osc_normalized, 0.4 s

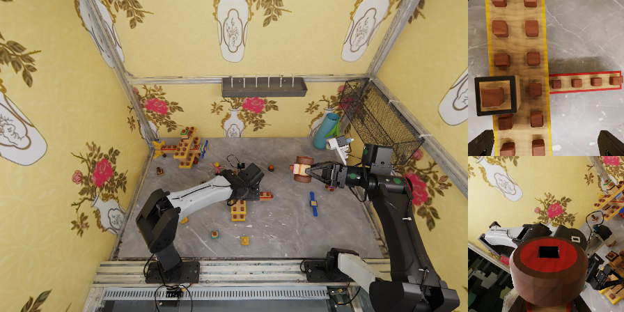R 211 -167 393, 21 98 -5, 71 -19 -68, 31. L 277 29 139, 41 -12 -90, -6 -99 10, 88. Camera -141 58 882, 65 1 -76, 0 -100 -2

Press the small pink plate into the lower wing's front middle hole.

[-0.004, 0.003, 0.000, 0.004, -0.001, 0.006, 1.00, 0.011, -0.007, -0.019, -0.004, -0.003, 0.003, -1.00]
